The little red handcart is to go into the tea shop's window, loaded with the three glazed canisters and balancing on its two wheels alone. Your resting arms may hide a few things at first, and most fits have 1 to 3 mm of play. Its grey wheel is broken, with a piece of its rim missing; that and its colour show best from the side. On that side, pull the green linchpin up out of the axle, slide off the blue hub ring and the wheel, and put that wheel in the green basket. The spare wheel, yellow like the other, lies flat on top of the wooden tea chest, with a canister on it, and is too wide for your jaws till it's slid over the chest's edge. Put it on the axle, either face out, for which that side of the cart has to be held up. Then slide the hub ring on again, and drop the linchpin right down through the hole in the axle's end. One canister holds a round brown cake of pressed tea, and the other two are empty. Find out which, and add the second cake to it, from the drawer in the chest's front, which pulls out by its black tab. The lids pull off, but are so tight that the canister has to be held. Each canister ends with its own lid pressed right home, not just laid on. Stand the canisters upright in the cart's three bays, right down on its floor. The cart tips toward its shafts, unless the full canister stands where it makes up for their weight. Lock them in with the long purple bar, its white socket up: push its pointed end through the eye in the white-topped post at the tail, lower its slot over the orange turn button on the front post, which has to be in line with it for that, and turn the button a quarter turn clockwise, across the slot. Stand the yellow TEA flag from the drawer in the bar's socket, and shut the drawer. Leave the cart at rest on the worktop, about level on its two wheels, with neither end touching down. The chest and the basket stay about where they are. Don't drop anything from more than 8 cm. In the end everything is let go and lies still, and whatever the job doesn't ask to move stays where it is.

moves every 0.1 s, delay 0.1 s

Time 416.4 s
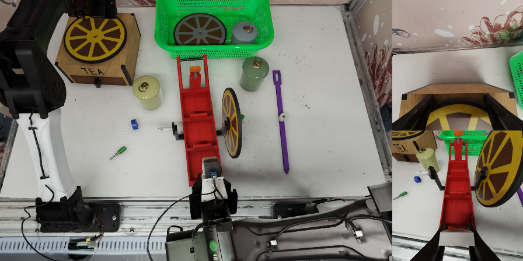C570 R506649273490560579599501512032 L422645402505583556600498493086

L500510499
L500510498
L500510498
L500510498
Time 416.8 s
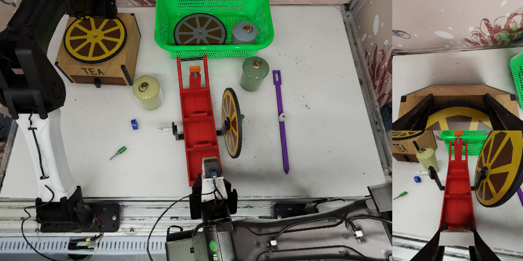C570 R506649273490560579599501512032 L422645402505582557600498494086

L500509498
L500509498
L499509498
L499509498
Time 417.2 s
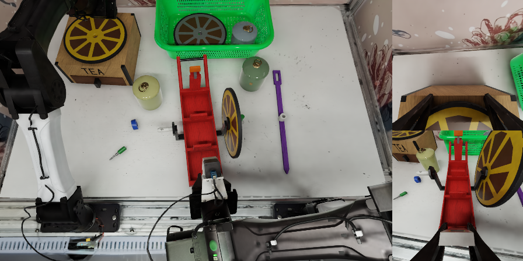C570 R506649273490560579599501512032 L422646402504582557600499494086

L500509497
L500509497
L499509490496500500500
L499509482494500500500
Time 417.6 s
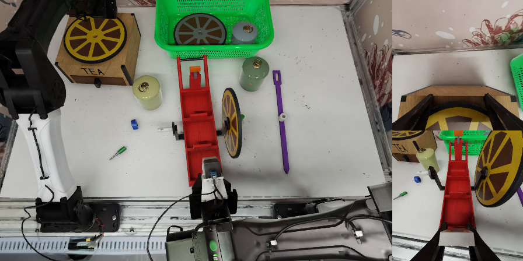C570 R506649273490560579599501512032 L422646403504582558600499495086

L499509475492500500500
L498509469489500500500
L498509466487500500500
L497509465487501500500
